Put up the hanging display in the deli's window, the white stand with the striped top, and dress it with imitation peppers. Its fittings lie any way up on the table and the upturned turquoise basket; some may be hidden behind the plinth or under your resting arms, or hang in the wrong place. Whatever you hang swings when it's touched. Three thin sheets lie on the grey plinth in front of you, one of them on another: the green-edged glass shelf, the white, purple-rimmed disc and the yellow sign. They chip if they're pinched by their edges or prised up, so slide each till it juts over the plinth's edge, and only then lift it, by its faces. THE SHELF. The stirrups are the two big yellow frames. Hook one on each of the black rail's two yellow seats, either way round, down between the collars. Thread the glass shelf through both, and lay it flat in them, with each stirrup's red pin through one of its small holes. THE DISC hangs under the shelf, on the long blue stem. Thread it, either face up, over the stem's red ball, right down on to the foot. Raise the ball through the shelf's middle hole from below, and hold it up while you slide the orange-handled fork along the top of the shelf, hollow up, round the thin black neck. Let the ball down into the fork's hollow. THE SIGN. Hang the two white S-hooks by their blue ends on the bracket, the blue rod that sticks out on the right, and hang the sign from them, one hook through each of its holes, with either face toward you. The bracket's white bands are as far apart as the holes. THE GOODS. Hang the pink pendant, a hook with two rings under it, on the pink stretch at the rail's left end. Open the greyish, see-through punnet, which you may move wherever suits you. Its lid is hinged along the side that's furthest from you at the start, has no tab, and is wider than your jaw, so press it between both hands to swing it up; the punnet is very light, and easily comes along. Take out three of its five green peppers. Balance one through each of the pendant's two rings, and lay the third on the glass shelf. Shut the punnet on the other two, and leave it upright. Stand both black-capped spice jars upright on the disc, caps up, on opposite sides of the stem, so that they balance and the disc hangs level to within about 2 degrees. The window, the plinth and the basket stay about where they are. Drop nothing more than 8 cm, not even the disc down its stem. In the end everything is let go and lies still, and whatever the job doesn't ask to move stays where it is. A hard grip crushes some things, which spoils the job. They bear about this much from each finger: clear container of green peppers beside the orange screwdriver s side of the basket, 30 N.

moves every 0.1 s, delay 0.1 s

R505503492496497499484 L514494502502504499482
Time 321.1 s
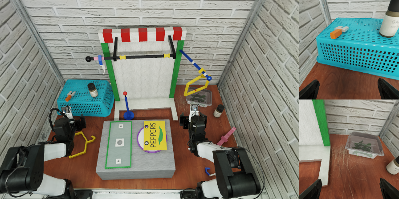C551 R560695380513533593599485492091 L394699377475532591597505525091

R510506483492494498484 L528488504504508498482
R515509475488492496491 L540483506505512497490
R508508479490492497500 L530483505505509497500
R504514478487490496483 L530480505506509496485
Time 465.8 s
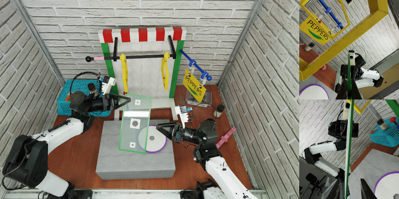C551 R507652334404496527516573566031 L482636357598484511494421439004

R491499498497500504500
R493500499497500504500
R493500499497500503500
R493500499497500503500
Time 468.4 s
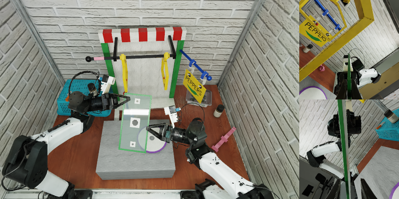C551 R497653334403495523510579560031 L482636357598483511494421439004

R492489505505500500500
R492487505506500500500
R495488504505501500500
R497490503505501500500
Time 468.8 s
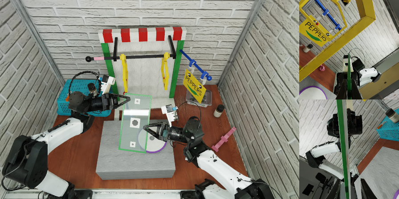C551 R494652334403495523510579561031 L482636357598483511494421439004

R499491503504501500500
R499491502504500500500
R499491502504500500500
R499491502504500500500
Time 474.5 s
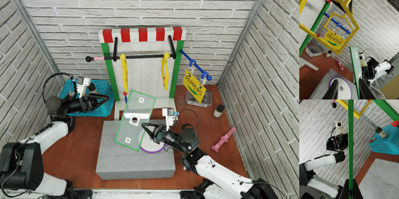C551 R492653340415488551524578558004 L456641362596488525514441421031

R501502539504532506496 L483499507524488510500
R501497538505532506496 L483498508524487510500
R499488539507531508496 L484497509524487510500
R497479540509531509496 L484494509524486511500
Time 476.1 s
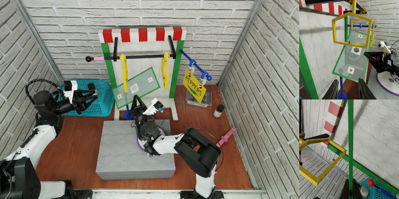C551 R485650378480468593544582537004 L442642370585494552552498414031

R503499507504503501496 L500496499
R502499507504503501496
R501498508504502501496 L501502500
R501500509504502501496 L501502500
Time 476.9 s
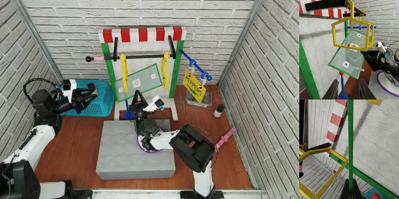C551 R486647381487462591541582540004 L442640370585494552552499414031

R498507502500500497496
R497507502500500497496
R497507502500500497496
R497506502500500497496
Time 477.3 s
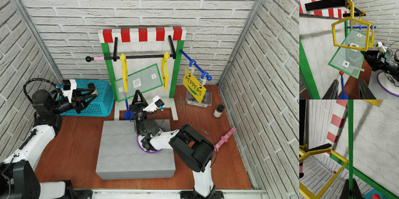C551 R486647381487461591541582540004 L442640370585494552552499414031

R498505502
hold
hold
R498499499
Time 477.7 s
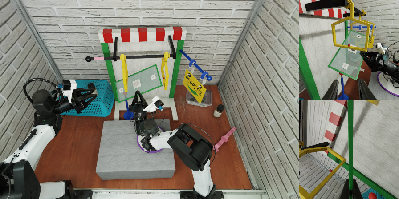C551 R486649382487462592543581539004 L442640370585494552552499414031

R498499499
R498499499
hold
hold
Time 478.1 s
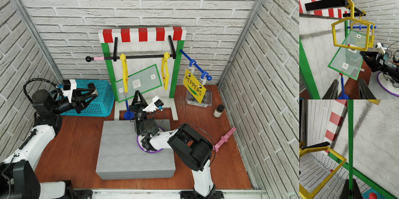C551 R486648382487462591543581540004 L442640370585494552552499414031

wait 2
R504498500
R509496500
R513494500
R517493500
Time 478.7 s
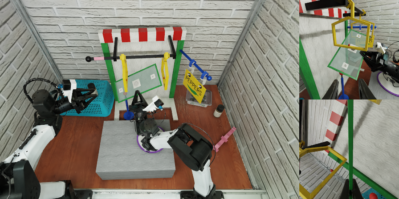C551 R487648383486461591543580541004 L442640370585494552552499414031

R519491498
R519488497
R519487496499499503496
R519488496499499503496
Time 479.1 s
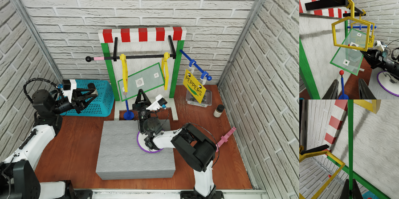C551 R491647383487461591544580540004 L442640370585494552552499414031

R523489497
R527488498
R530486498
R530484498
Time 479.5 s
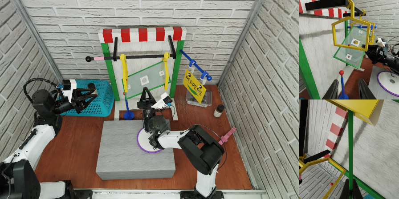C551 R497643384487461591543581540004 L442640370585494552552499414031

R528485497
R525488497498498501496
R518494498497498500496
R511497498497498503496
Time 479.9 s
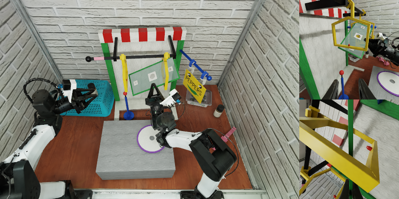C551 R506637384488460591543581541004 L442640370585494552552499414031

R506499497497497507496
R504499497496498510496
R504496496497499513496
R505494496497500515496
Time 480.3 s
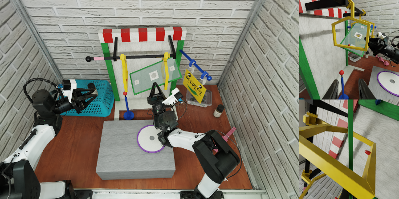C551 R507637385488461591538583540004 L442640370585494552552499414031

R505491496498500517496
R504488496498501518496
R505488497499501518496
R504490498498501517496
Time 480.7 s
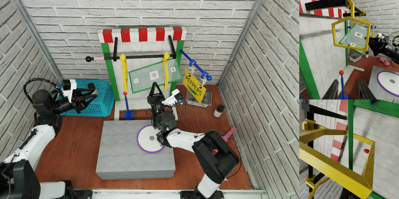C551 R507636384492461592528588540004 L442640370585494552552499414031

R504493499498501517496
R503494499497501517496
R501496499497501517496
R500499500496501516496
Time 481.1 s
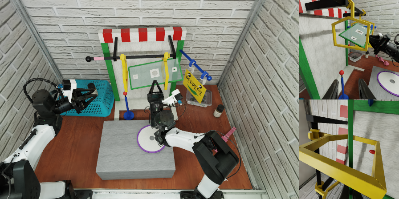C551 R507632383497460592514590540004 L442640370585494552552499414031

R499500501496501516496
R501503502496502512496
R502505502496502508496
R502507502496501504496
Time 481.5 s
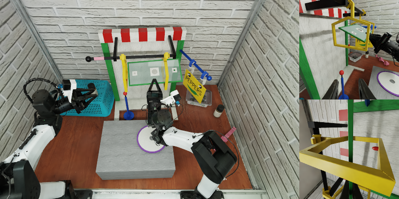C551 R507630383503460592502592540004 L442640370585494552552499414031

R501506501497501502496
R500506501497501501496
R500505501497501501496
R500505501
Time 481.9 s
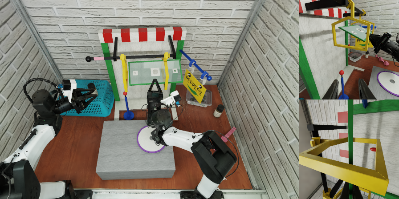C551 R507630383504461592501592539004 L442640370585494552552499414031

R499504501
hold
hold
hold
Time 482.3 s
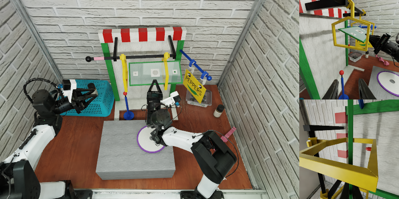C551 R507632384505463593501593537004 L442640370585494552552499414031

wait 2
R495499499
R490499499
R486499498
R486499499
R487499499
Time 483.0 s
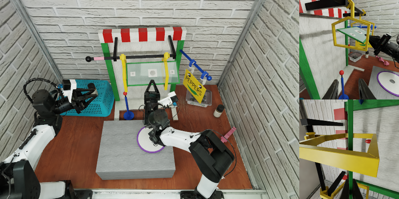C551 R502632383504464593499593536004 L442640370585494552552499414031

R489498499500501499496
R493498498
R496497498
R497498499498502499496
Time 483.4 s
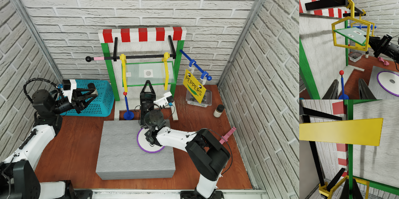C551 R499632383503464593499593536004 L442640370585494552552499414031

R496499500497502498496
R495500500496501498496
R495501500495501497496
R496501500494501498496
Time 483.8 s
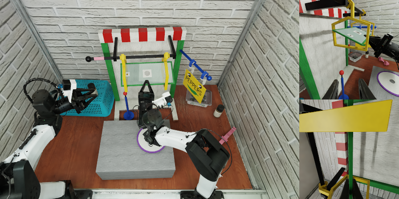C551 R498632383504467594499594534004 L442640370585494552552499414031

R497498499494500499496
R498496498495500500496
R500493498494500500496
R502490496494501501496
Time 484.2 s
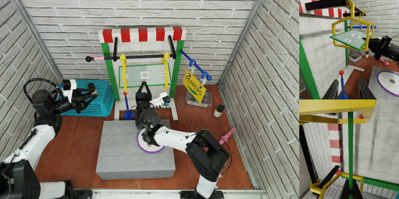C551 R494635383503474597503597526004 L442640370585494552552499414031

R504488496491501501496
R505489495489501501496
R507491496487501501496
R507494496486501501496
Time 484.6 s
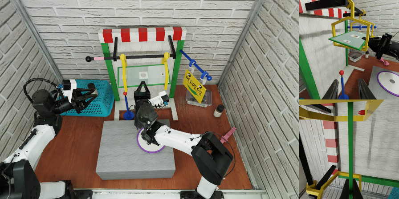C551 R494634383503484599503599516004 L442640370585494552552499414031

R508497497485502500496
R507500497484502499496
R508501497488502499496
R509500496492502500496
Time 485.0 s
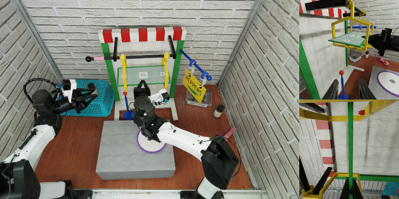C551 R493633383503496600503600504004 L442640370585494552552499414031

R509499495496502500496
R509494496
R509492496
R508492496
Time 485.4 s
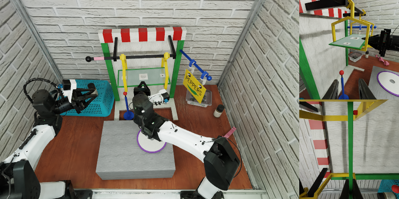C551 R494635383502501600503600499004 L442640370585494552552499414031

R507492497
R506493498
R504494499
R503495499
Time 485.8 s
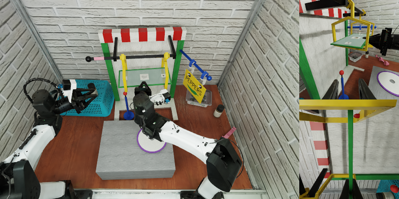C551 R495634382503502600504600498004 L442640370585494552552499414031

R502496500
R501497500
R500497500
R500497500
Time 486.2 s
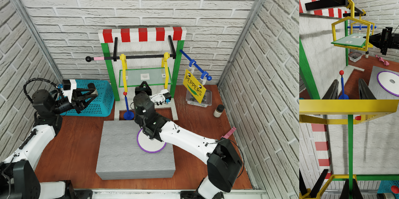C551 R495634382504502600504600498004 L442640370585494552552499414031

R500498500
hold
hold
hold
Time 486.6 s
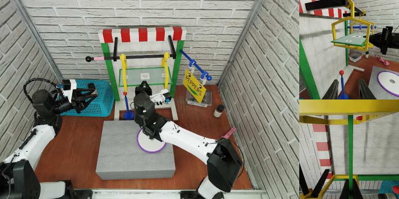C551 R495633382504501600503600499004 L442640370585494552552499414031

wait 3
R500502500
R500504500
R500506500
R500508500
R500511500
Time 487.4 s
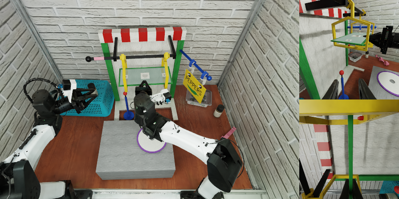C551 R495632382504500600502600500004 L442640370585494552552499414031

R500514500
R500516500
R500516500
R500516500
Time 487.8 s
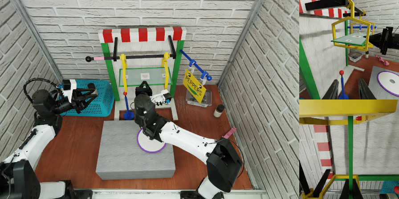C551 R496634382504500600502600500004 L442640370585494552552499414031

R500516500
R500515500
R500513501
R500511501
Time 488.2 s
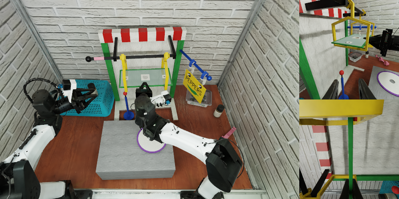C551 R496635382504500600502600500004 L442640370585494552552499414031

R500511501
R500511501
R500511501
R499510501
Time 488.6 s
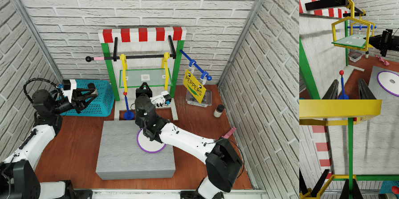C551 R496636382504500600502600500004 L442640370585494552552499414031

R499508501
R498505501
R499504501
R499503500
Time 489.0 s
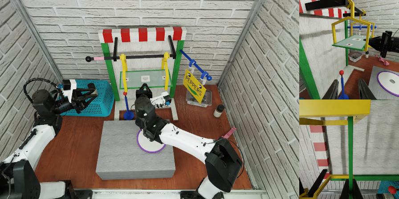C551 R496637382504501600503600499004 L442640370585494552552499414031

R499503501
R499503501
R499502501
R499502500
R499502500
R499502501
R499502501
R499502501
R499502501
R499502500
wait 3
R500501500501500500518
R500501500501500500518
R500501500500500500515
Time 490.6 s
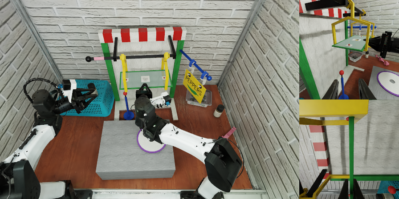C551 R496636382504499600500600501020 L442640370585494552552499414031

R500507500
R500508501497500497500
R500508501497500497500
R500508500498500497500
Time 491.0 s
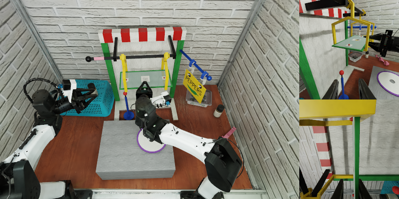C551 R496636382504498600500600502021 L442640370585494552552499414031

R499506494
R499505488
R499502482
R500496478
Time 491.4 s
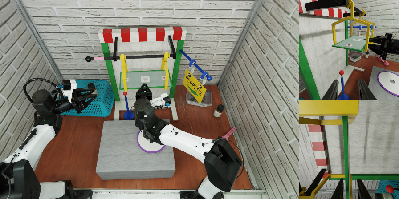C551 R495639381504501600503600499021 L442640370585494552552499414031

R503493474
R503495473
R503497477
R504495481
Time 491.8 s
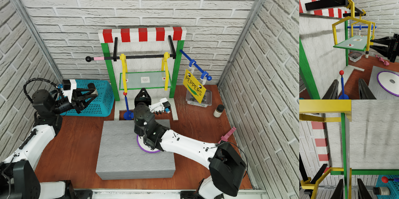C551 R494639374502500600503600500022 L442640370585494552552499414031

R505493484
R506492485
R506492486
R505492487
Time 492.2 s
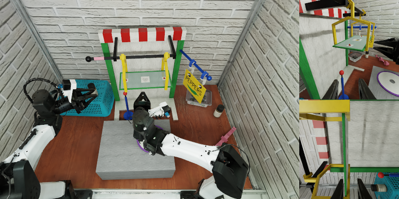C551 R494640369503501600504600499022 L442640370585494552552499414031

R505492487
R504492487
R505492490
R505491493
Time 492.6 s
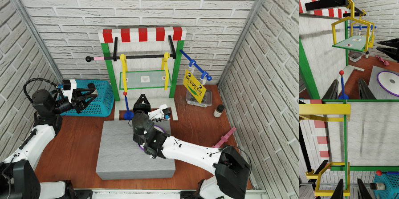C551 R494640366503501600504600499022 L442640370585494552552499414031

R505491495
R505492496
R504492496
R504493497
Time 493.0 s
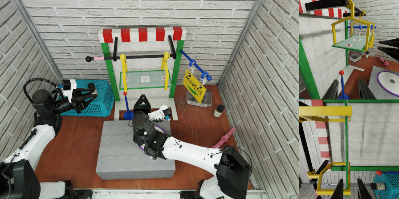C551 R494639365504500600504600499022 L442640370585494552552499414031

R502496498
hold
hold
hold
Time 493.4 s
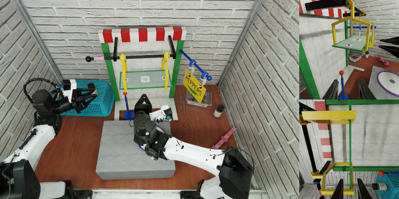C551 R495637365504500600503600500022 L442640370585494552552499414031

hold
L506513506499499502505
L511526512497498504505
L515536517495497506500
L517544519493497507500
L517546519493496509500
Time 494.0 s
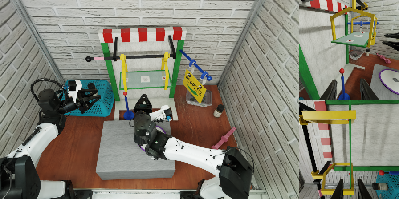C551 R495637365504499600503600500022 L445646373585497552552499415035

L516545519493495510500
L516544519494495510500
L515542519494495511500
L515541520495495511500
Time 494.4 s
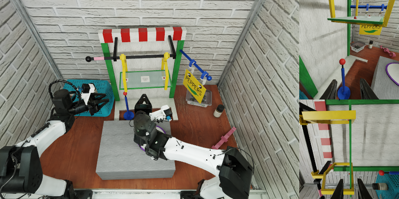C551 R495637365504499600503600500022 L451662379583510554555497417035

L515540520495495512500
L516540520495496512500
L514538518495496511500
L509528513496497508500
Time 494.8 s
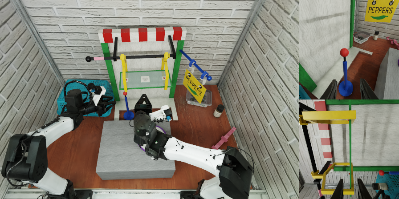C551 R495637365504499600503600500022 L457674385580522556558498418035

L508524511497497507500
L508518510498498506500
L510517510498498506500
L509516508498499505500
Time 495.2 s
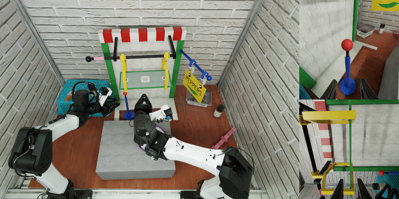C551 R495637365504499600503600500022 L459680388577528557560499420035

L507515506498499504500
L506513506498499504500
L506511505498499503500
L506509504498500503500
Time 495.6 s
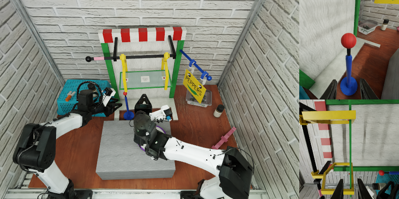C551 R495637365504499600503600500022 L461684390575532558561500421035

L506510503498500503500
L505510503498500503500
L504509502
L503507501
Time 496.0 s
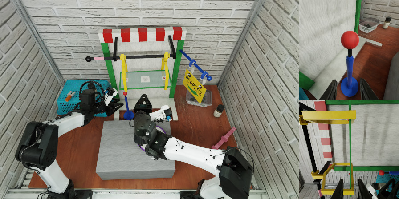C551 R495637365504499600503600500022 L462686391574534558561500421035

L502504500
L502503500
L503503499
L503503499
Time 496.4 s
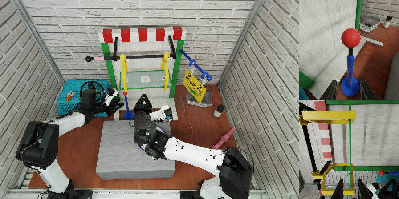C551 R495637365504499600503600500022 L462687392574534558561500421035

L502503499
hold
hold
hold
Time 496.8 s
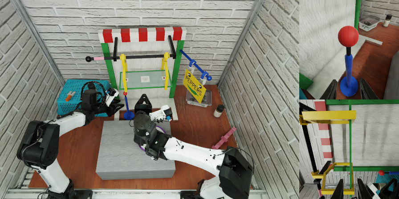C551 R495637365504499600503600500022 L463688391574535557561500421035

hold
L505502504
L510504507
L513506510
L513505509
